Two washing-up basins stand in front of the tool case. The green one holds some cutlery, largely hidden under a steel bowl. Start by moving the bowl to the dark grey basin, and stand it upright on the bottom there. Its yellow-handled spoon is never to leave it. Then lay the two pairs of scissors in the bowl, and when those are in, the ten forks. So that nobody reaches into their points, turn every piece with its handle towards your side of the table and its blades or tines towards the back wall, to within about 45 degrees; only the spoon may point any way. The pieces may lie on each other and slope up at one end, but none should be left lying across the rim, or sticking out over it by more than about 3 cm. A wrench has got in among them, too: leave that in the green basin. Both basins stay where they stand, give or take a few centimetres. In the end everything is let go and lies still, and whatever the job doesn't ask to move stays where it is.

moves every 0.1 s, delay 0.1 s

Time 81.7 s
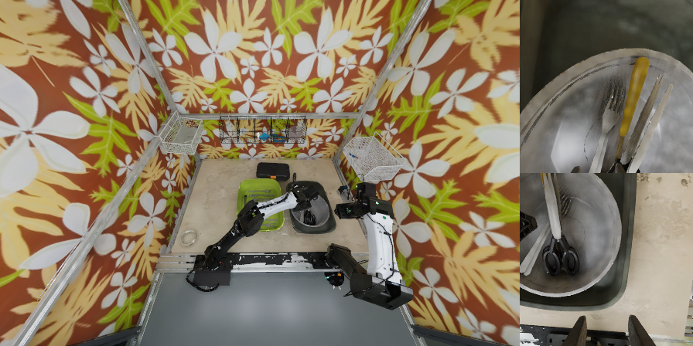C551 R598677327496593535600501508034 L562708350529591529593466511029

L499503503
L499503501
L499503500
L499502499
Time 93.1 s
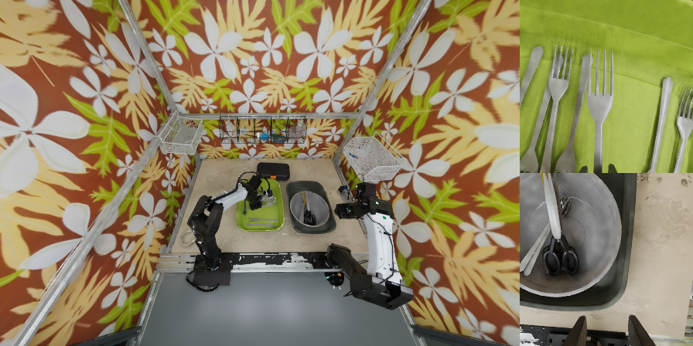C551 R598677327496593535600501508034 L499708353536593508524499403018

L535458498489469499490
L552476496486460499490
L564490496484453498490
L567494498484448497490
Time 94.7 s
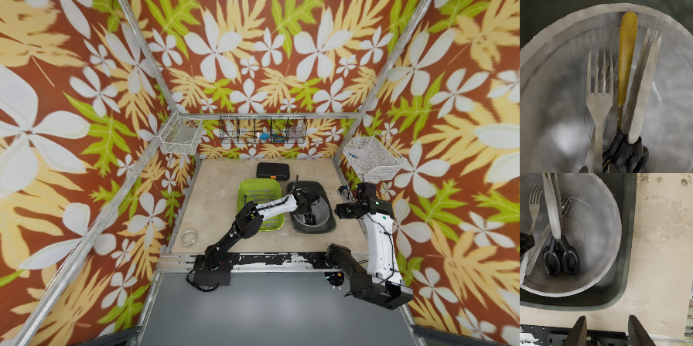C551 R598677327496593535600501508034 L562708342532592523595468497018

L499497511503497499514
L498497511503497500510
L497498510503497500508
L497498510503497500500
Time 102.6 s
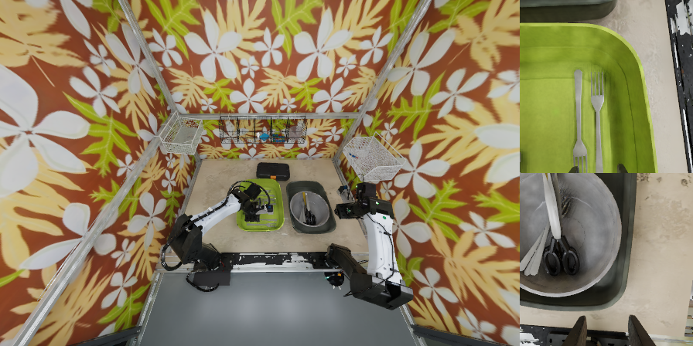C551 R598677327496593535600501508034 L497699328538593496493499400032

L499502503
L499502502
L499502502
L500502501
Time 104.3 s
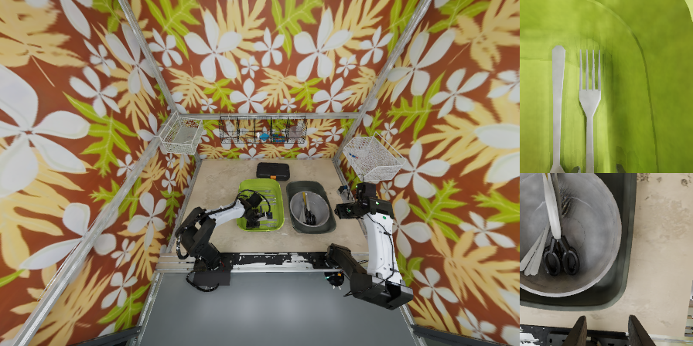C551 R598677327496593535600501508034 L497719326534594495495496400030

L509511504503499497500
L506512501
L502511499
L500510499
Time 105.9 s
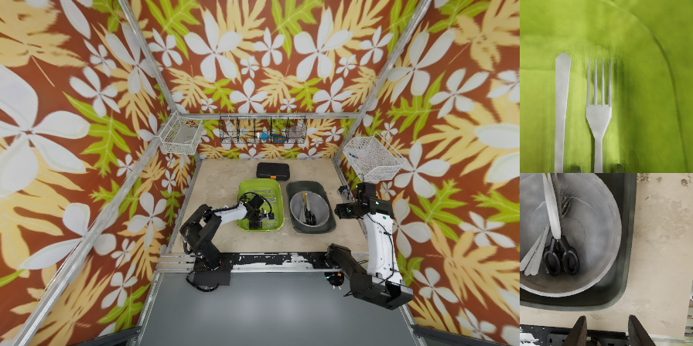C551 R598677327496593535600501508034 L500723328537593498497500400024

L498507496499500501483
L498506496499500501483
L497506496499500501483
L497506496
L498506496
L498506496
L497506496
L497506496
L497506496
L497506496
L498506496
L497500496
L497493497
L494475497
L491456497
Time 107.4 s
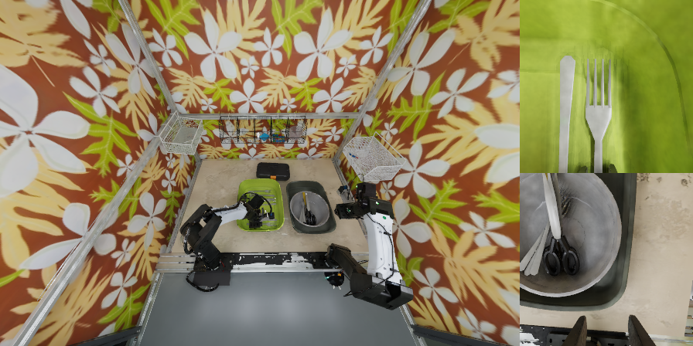C551 R598677327496593535600501508034 L500723328537593499497500400018

L490434501500499500490
L490421504501498499490
L497430507497490501490
L504445506493483503490
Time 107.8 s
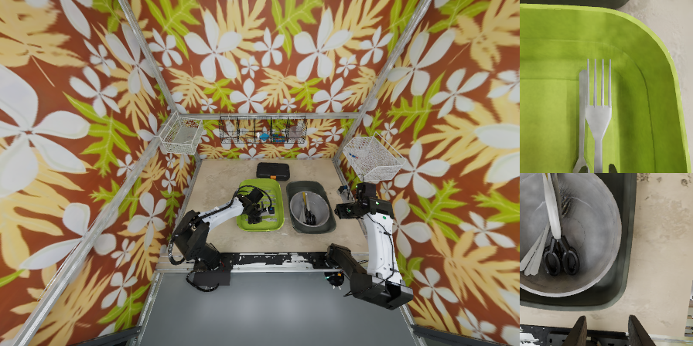C551 R598677327496593535600501508034 L500705330539592501499502400018

L521466510488471504490
L536480515486462504490
L548490517485455502490
L554491521486450500490
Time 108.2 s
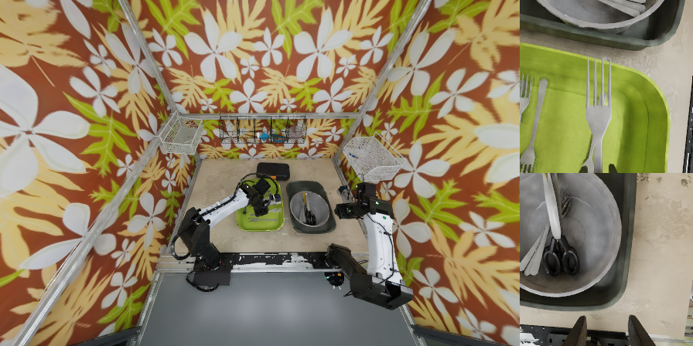C551 R598677327496593535600501508034 L509694336536593503524494403018

L557489522487447497490
L561488523489446496490
L563491520489446494490
L564494518490445493490
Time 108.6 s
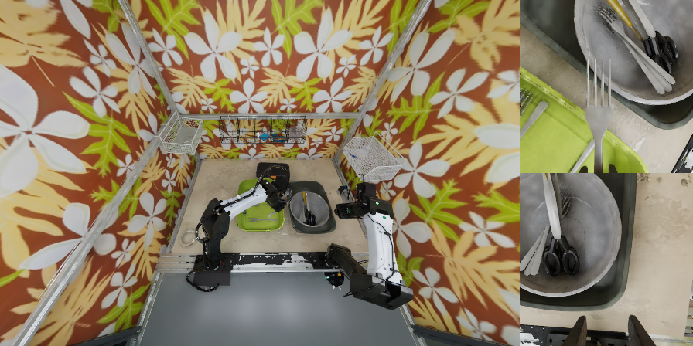C551 R598677327496593535600501508034 L530694342535593508565482426018

L562497516491445492490
L562499515492445492490
L552506513494451492490
L542514512495457493490
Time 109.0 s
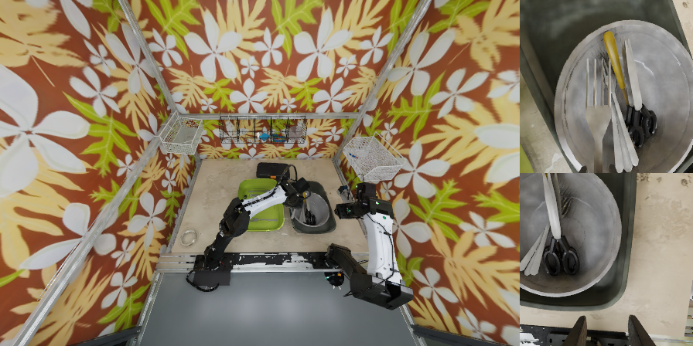C551 R598677327496593535600501508034 L553696345536592517590471466018

L521522510497468496490
L511523511499478497490
L503517510501486498490
L502512509502492498490
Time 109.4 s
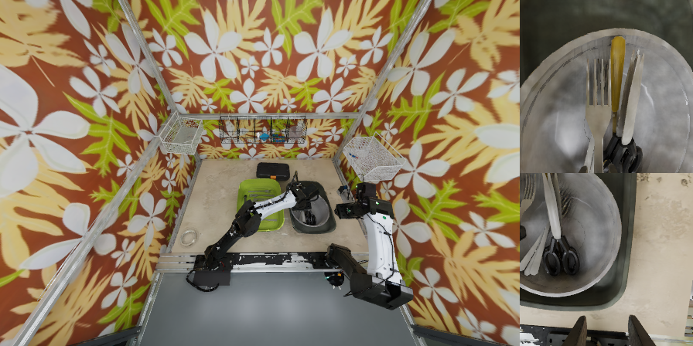C551 R598677327496593535600501508034 L561704346533592522594467495018

L501507507503495499490
L501504506503497500490
L500501506503498500514
L500500505503499501510
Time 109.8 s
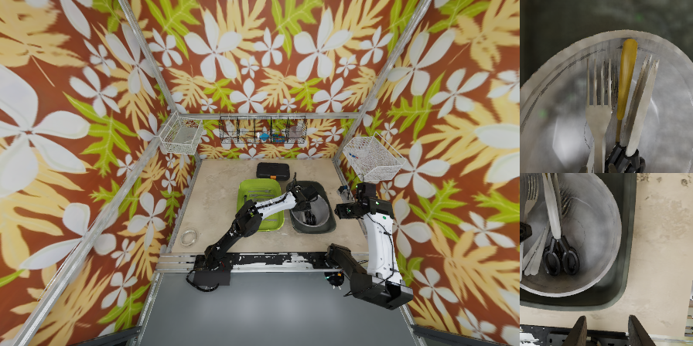C551 R598677327496593535600501508034 L562706347533591524594466499018

L500500504502499501508
L499501504
L499501503
L499500502
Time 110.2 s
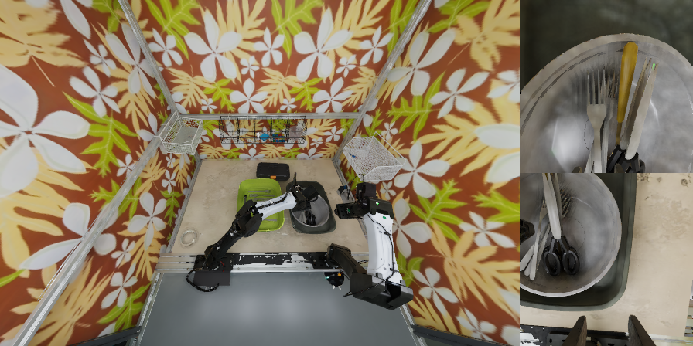C551 R598677327496593535600501508034 L562707347533591525594466499028

L500498502
L500498501
L501498500
L501498500
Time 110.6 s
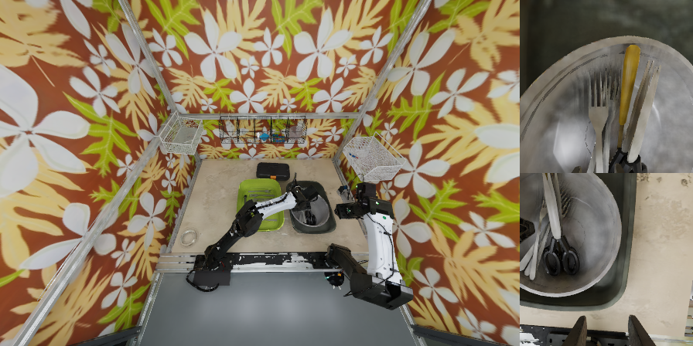C551 R598677327496593535600501508034 L562707348532591526594467499028

hold
hold
hold
hold
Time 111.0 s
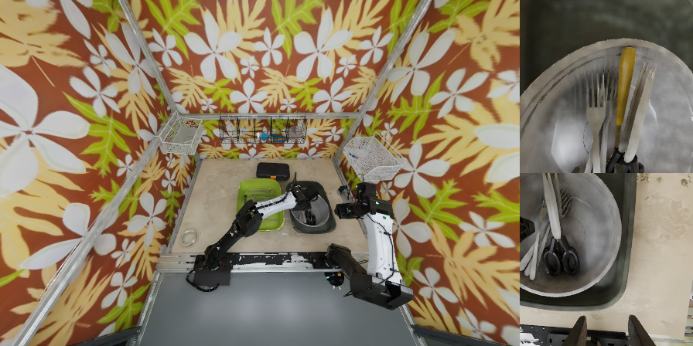C551 R598677327496593535600501508034 L562706348533591526594466499028

hold
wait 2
L499491500
L498483501
L488474506501502500500
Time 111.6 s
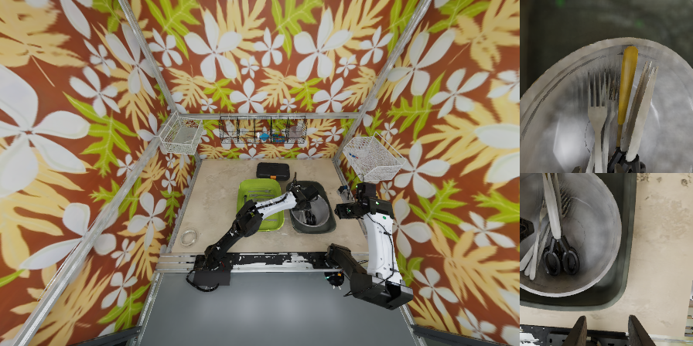C551 R598677327496593535600501508034 L562705348532591526594467499028

L477471510501503501500
L456476518500505504500
L440472526501507503500
R492503505499495499500 L428472532502509503500
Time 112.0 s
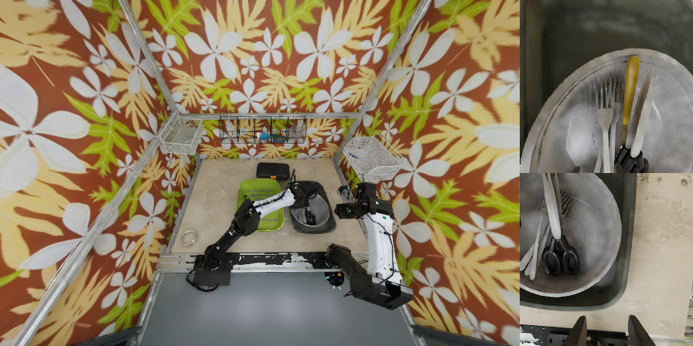C551 R598677327496593535600501508034 L556703351529592525595470498028

R484505510499490499500 L427473533503512502500
R471509519498481499500 L431477529504514501500
R463512526498476499500 L433482524504516501500
R454516531497472499500 L433483517504517501500
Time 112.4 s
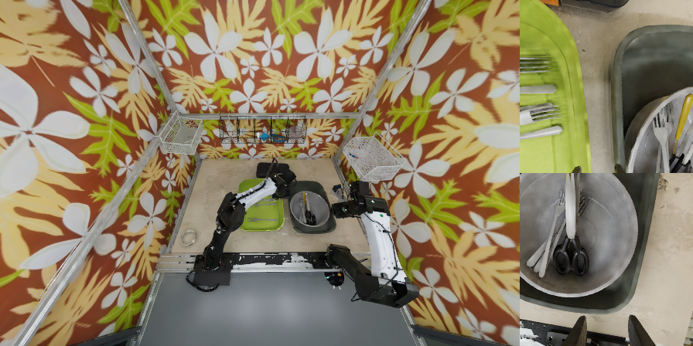C551 R591678329491594533597501522034 L531698363525594524597476493028

R449516532499470498500 L433481513505517501500
R441514530501467498500 L431480509506517500500
R437511529503466498500 L430481506506518500500
R432509525503465498500 L430482503506518501500
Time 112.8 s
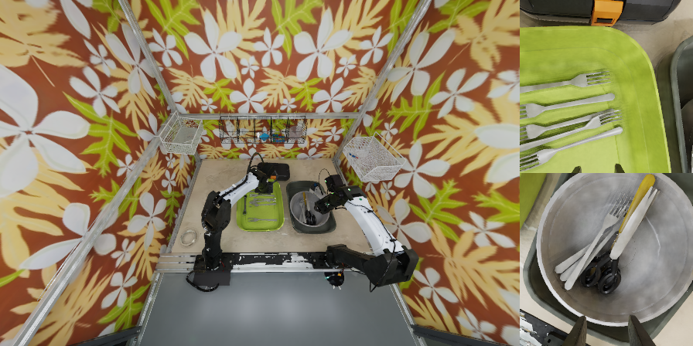C551 R573686337482596521584504554034 L506696369523595522597480483028

R429508523503465499500 L430484501506518501500
R426509515503466499500 L430486493505519502500
R425509509503466499500 L429487486505519502500
R424509501503466499500 L430487480505520503500
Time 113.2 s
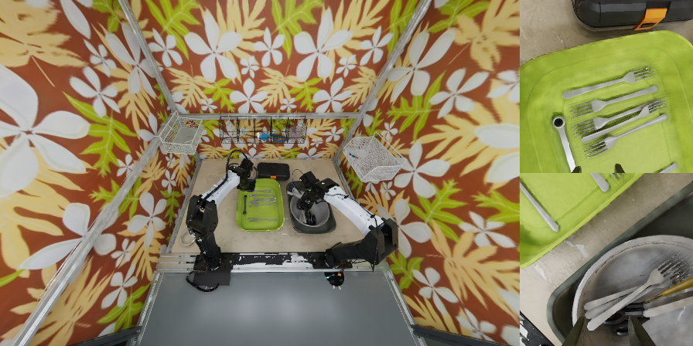C551 R550691341478597511557503582034 L482692372523595524595484472028

R424510497502466499500 L431487476506520503500
R427510491502468499500 L434487473506521503500
R430511487502469499500 L436489469506521502500
R443509487501475499500 L440490464506522502500
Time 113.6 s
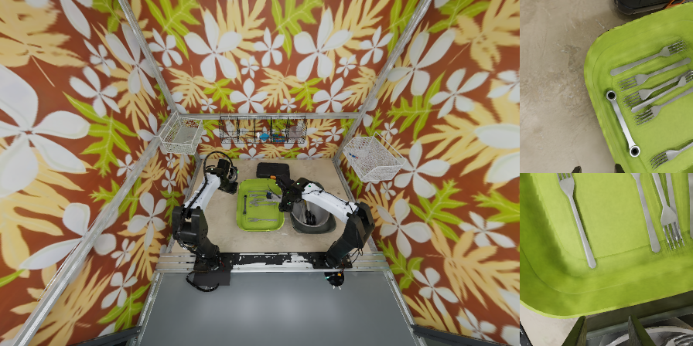C551 R525695339478597503525503597034 L456689367521595525592490461028

R455507490501479499500 L445491460506522502500
R474503495501487500500 L452490458506523502500
R488501497500493500500 L456490457506523502500
R497500498500496500500 L468492462505521501500
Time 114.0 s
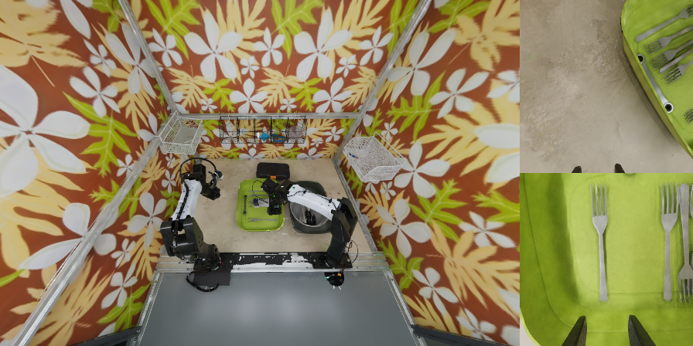C551 R512697336478597500506501600034 L434686358520594527586496450028

R498500499 L477495467505519500500
R498500499 L494497478504515498500
R498500499 L505498486503512497500
R498500499 L510498491502508496500
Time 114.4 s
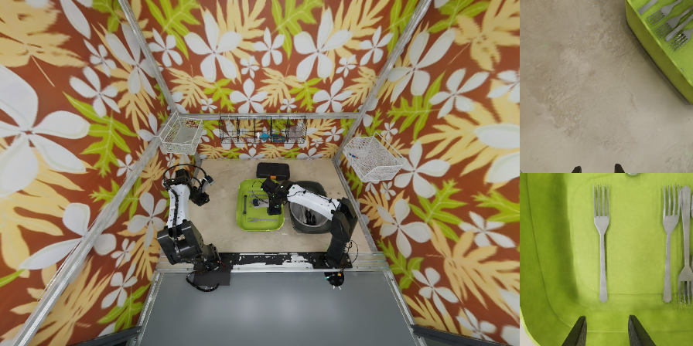C551 R512697336478597500504501600034 L423685351519594527579501439028

R498500499 L510498492502505496500
R498501498 L510498493502503496500
R499502498 L509498494502503496500
R500502498 L508498495502502496500
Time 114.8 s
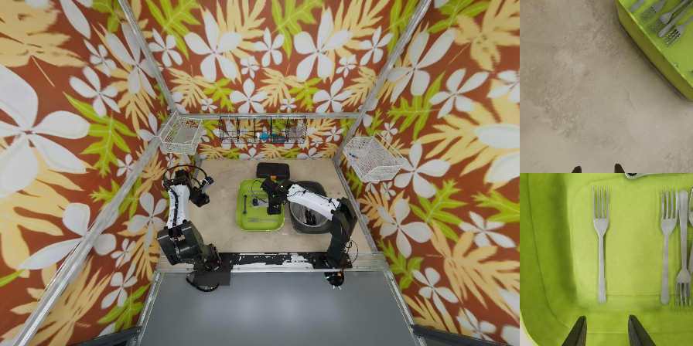C551 R511697337477597500503500600034 L424685350521594527577501436028

R501501498 L505498497502501497500
L502499498
hold
hold
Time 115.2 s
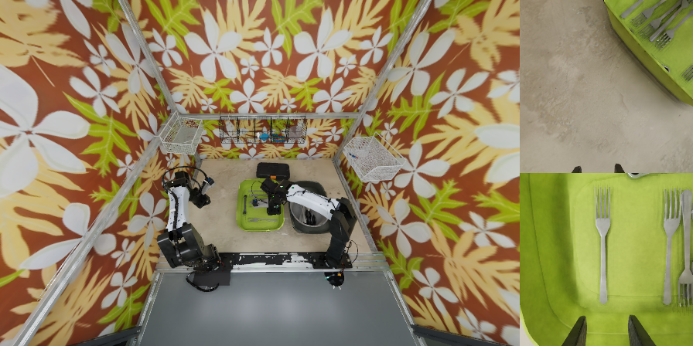C551 R511697336478597499503501600034 L426684349525593528576500434028

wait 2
R494511499
R489523498
R482542498
R479558498
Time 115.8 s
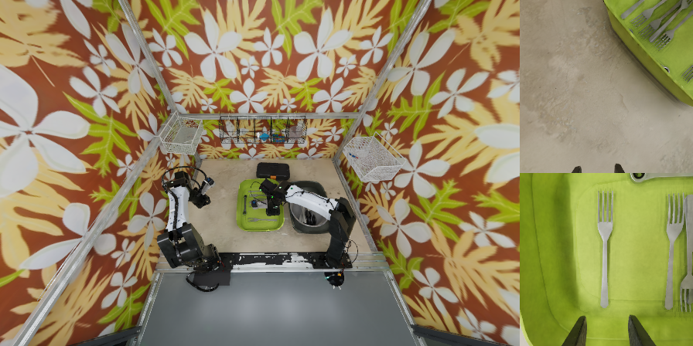C551 R509700335477597499501501600034 L426684349525593528576500435028

R481558501
R483549505501503501500
R486532508503503503500
R489521508503503503500
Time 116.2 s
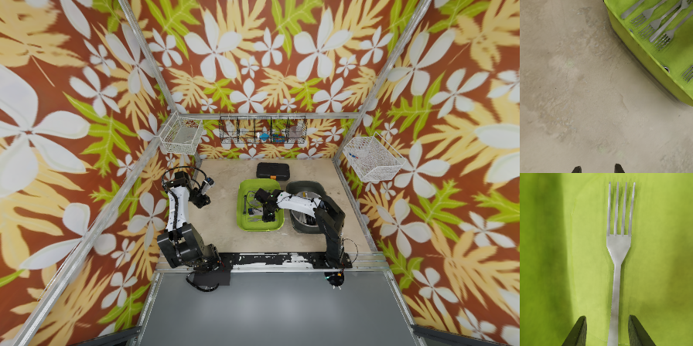C551 R505717333480598496500504600034 L426684349525593528576500435028

R494517505503503502500
R497518503502503501500
R501518501501503500500
R502517501
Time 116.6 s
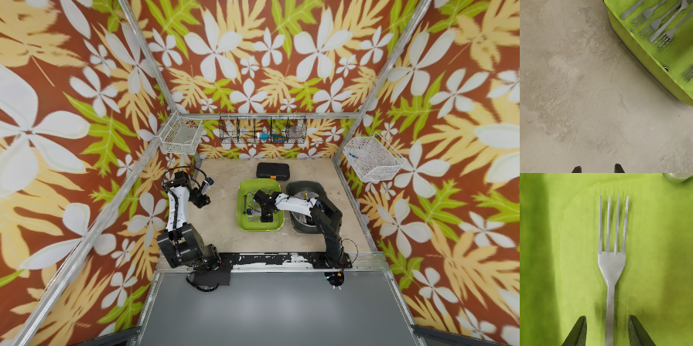C551 R502720334477597498500502600034 L426684349525593528576500435028

R502513501
R502510502
R503509501
R503508501
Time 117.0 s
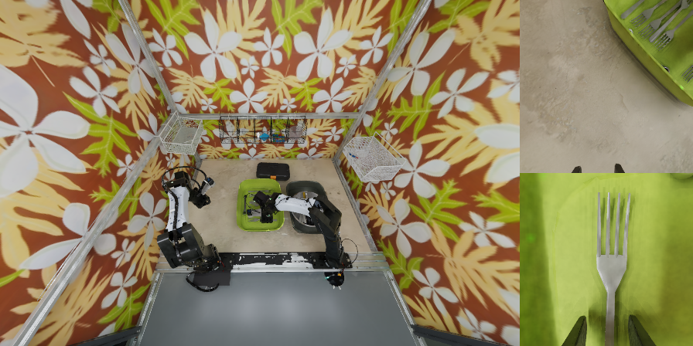C551 R502722335477597498501502600034 L426684349525593528576500435028

R504509500
R504509501
R503507501
R502504501
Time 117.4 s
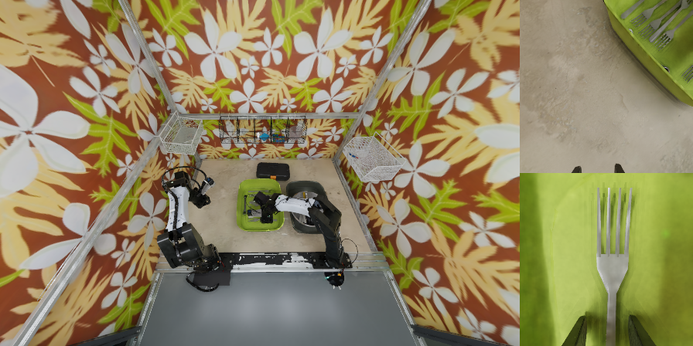C551 R502723334477597498502502600034 L426684349525593528576500435028

R501503502
R501503502
R501503502501500499466
R502503502501500499465
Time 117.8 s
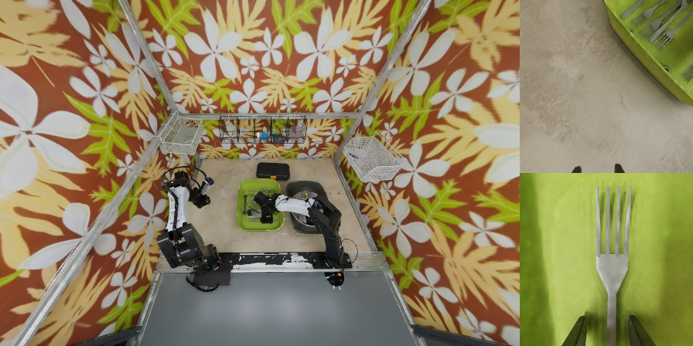C551 R502723335477597499502502600026 L426684349525593528576500435028

R502503500500500499482
R503503500500500499482
R503503500500500499482
R502503500
R502503499
R502503499
R502503499
R502503499
R502503499
R502503499
R502503499
R502496499
R502489500
R504471500
R505453500
R509431503500501500490
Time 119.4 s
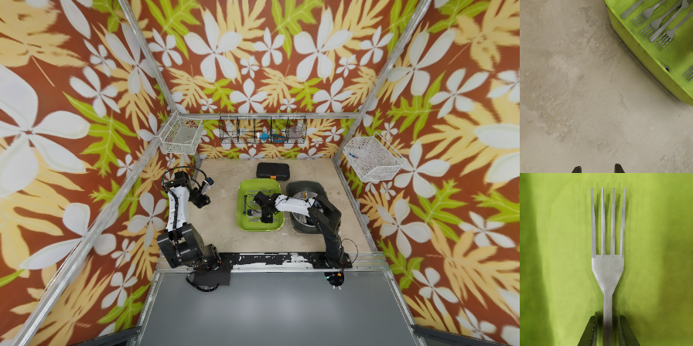C551 R503723334479598498502502600018 L426684349525593528576500435028

R511413506502503502490
R525413511502510503490
R540422515502517502490
R560446520500529499490
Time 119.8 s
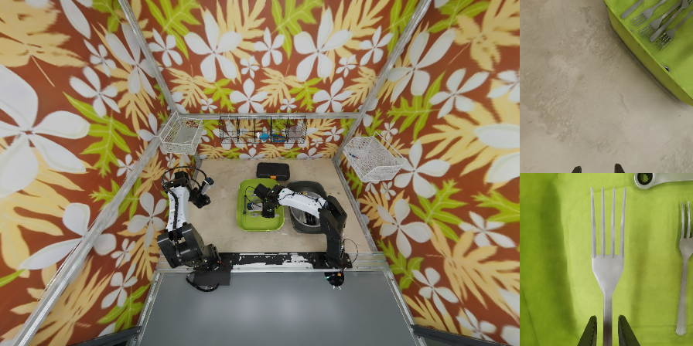C551 R506704337479598500507501600018 L426684349525593528576500435028

R570462524499537498490
R576474523499543498490
R579480520499545498490
R578482515500547499490
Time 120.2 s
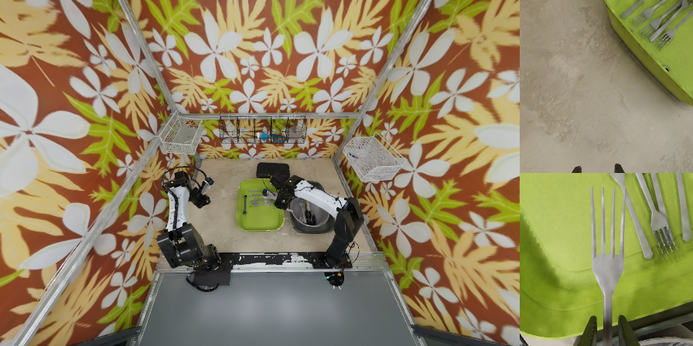C551 R528696345484599505543502590018 L426684349525593528576500435028

R577482512501547499490
R576484506501548500490
R575486502501548500490
R572490496501547500490
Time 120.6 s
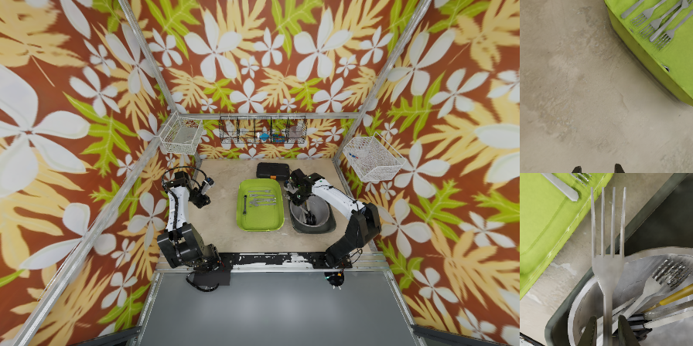C551 R553696349492599509581501559018 L426684349525593528576500435028

R569493492501547500490
R558501491501540500490
R548507491501534500490
R529514495503523500490
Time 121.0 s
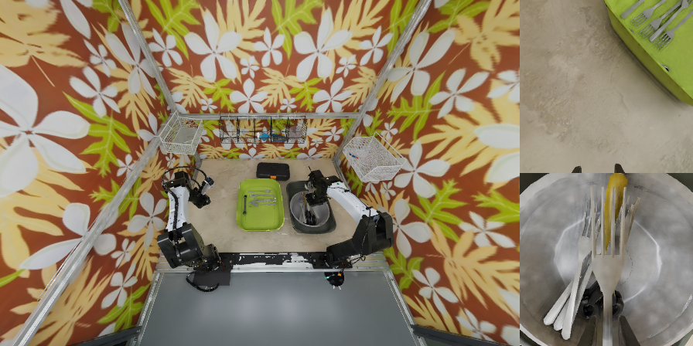C551 R575698346498600508599500516018 L426684349525593528576500435028

R516517501505515500490
R507511505507508501490
R503504509508505501490
R502495511508503501490
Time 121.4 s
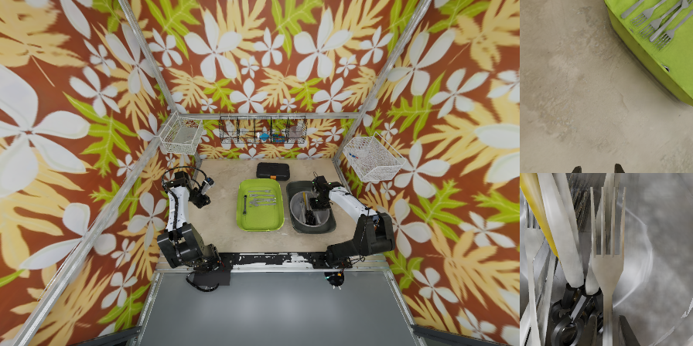C551 R580707343501600505600499501018 L426684349525593528576500435028

R502492509507502501490
R502491506505501501514
R502490505505501501510
R502490504504501501508
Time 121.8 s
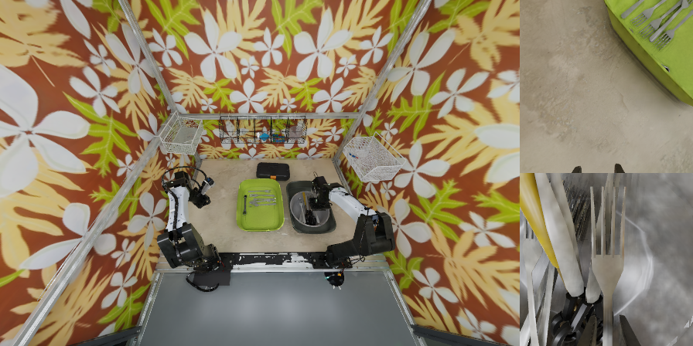C551 R580708344500600508600500500024 L426684349525593528576500435028

R502490504504501501500
R501491504504501501500
R500492503504500500500
R499494503
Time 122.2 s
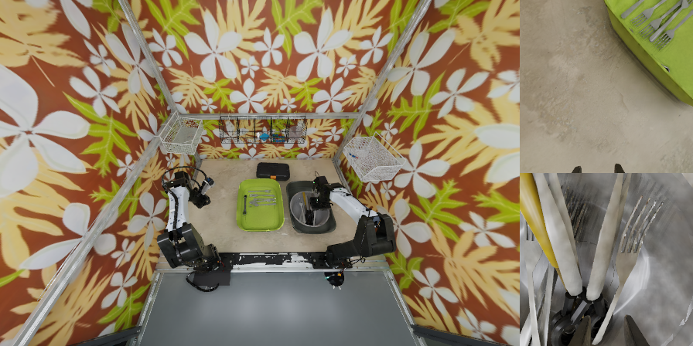C551 R581707345500600510600500499028 L426684349525593528576500435028

R499497502
R499499502
R500499502
R500499502
R500499502
R500499502
R500499502
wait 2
R500490501
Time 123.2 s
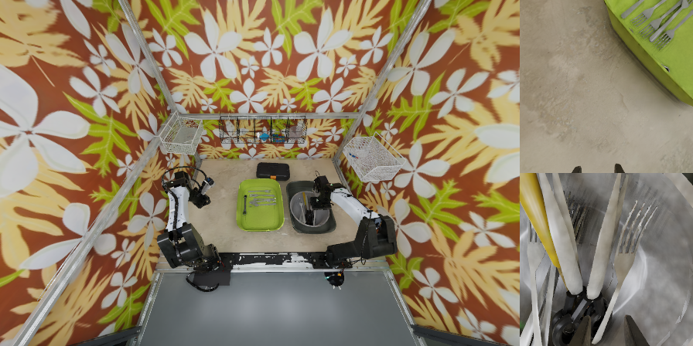C551 R581706345500599511600500499028 L426684349525593528576500435028

R500482501
R494472505500496500500
R489468506499491500500
R476472513499480500500
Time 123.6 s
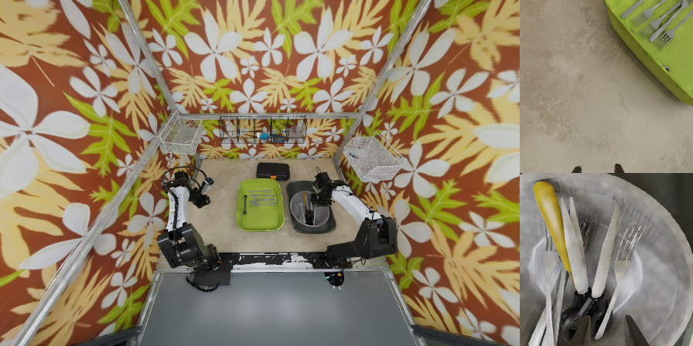C551 R580698349500599516600500500028 L426684349525593528576500435028

R465482519498470499500
R453494524498462499500
R447500528499457500500
R441503528500454502500
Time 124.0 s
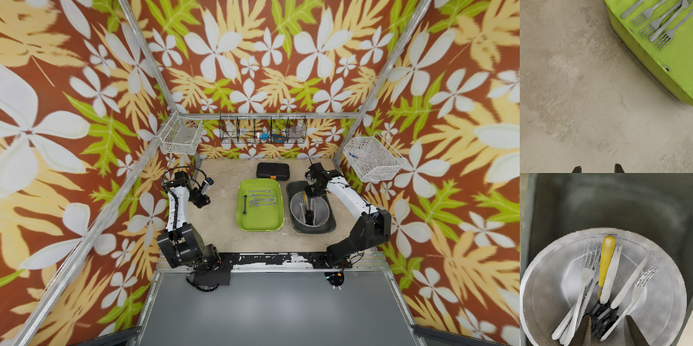C551 R569690359496598520596499526028 L426684349525593528576500435028

R437504529501452503500
R433507526502451504500
R430510523502451505500
R427514517502451506500
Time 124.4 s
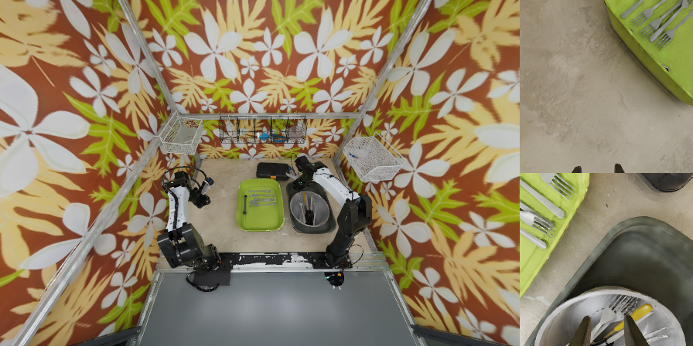C551 R550690371485597519576499566028 L426684349525593528576500435028

R425516514501451507500
R426519509500452507500
R428522504499453507500
R442522497497460506500
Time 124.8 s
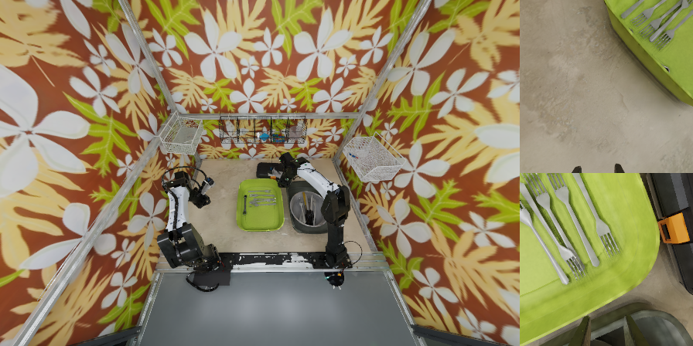C551 R527693380472595514539498592028 L426684349525593528576500435028

R454521491496466504500
R474515488495477502500
R488511486494486501500
R496510486494491501500
